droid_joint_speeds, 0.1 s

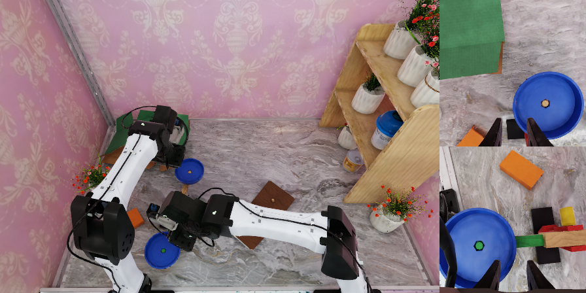R joints 74 117 107 -47 1 0, 153 197 161, 16 51 -85, 96 -29 0, 30. L joints -12 99 94 -65 0 2, 386 223 183, 32 -8 -94, -25 -97 0, 28. Camera -117 69 891, 62 0 -78, 0 -100 0

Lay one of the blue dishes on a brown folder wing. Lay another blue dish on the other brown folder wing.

[-0.01, 0.16, 0.17, -0.01, -0.01, -0.01, 0.68, 0.00, 0.05, -0.09, 0.14, 0.00, 0.00, 0.72]
